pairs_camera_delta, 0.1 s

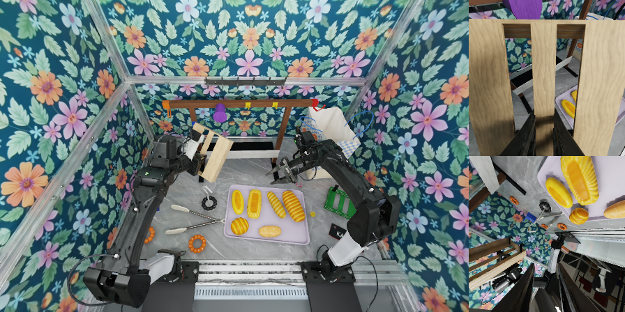R 146 87 762, -81 45 38, 46 89 -7, 37. L -123 0 727, 49 -23 84, 82 46 -35, 22. Camera 901, 1 -63 -78

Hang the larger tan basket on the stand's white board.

R: position x=-23 y=+3 z=-14 rotation rx=-10.4 ry=-3.9 rz=+3.0 grip=-1 | L: position x=+35 y=-19 z=-34 rotation rx=+12.6 ry=+5.3 rz=+1.6 grip=-5
